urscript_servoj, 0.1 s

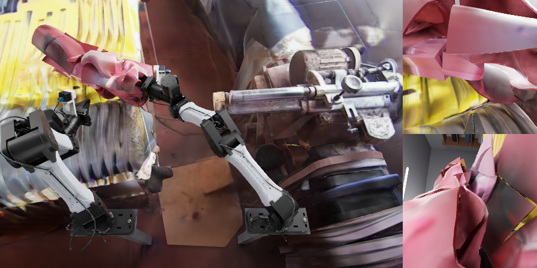R joints 39 168 133 35 -26 86, 529 234 86, 43 90 0, 5 -2 -100, 20. L joints 30 115 37 63 44 7, 433 402 86, 95 -25 -19, -25 -97 5, 0. Camera -123 -27 887, 46 -1 -89, -1 -100 1
servoj([0.6832, 2.9372, 2.3291, 0.6091, -0.4494, 1.5055]) # right
rq_move(202) # right
servoj([0.5202, 2.0075, 0.6493, 1.0988, 0.7639, 0.1248]) # left
rq_move(255) # left

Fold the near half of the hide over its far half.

servoj([0.6904, 2.9501, 2.3276, 0.5985, -0.4858, 1.5049]) # right
rq_move(255) # right
servoj([0.4245, 2.1213, 0.7309, 1.2679, 0.6989, 0.0579]) # left
